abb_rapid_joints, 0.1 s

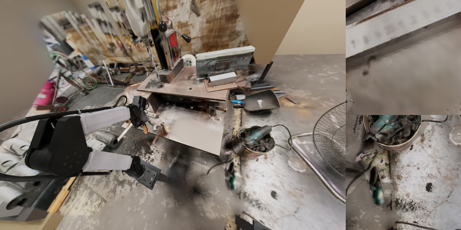R joints -13 78 99 -85 -5 -12, 277 -357 300, 46 -1 -89, 1 -100 1, 92. L joints 15 81 41 -29 -28 -42, 250 461 54, 18 54 -82, 90 -43 -9, 37. Camera 53 3 549, 49 41 -77, 42 -88 -21
T_ROB_R: MoveAbsJ [-13.0,78.2,99.3,-84.7,-4.9,-12.1], vmax, fine, tool0;
T_ROB_R: g_MoveTo 91.8;
T_ROB_L: MoveAbsJ [15.1,80.9,40.6,-29.2,-27.7,-42.1], vmax, fine, tool0;
T_ROB_L: g_MoveTo 37.0;

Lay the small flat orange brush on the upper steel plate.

T_ROB_L: MoveAbsJ [11.5,71.8,53.4,-40.6,-25.3,-33.2], vmax, fine, tool0;
T_ROB_L: g_MoveTo 0.0;
